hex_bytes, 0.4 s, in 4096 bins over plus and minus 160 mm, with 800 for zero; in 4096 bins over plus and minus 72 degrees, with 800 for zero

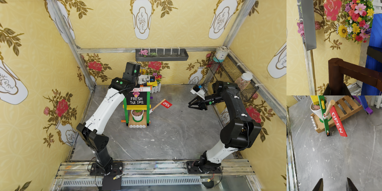R 294 621 448, -78 61 13, 37 29 88, 32. L -48 484 575, 11 48 87, 0 88 -48, 16. Camera 889, -1 76 65, 100 1 0

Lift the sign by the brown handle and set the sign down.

800800800800800800A977F78788367F78027FCFFF
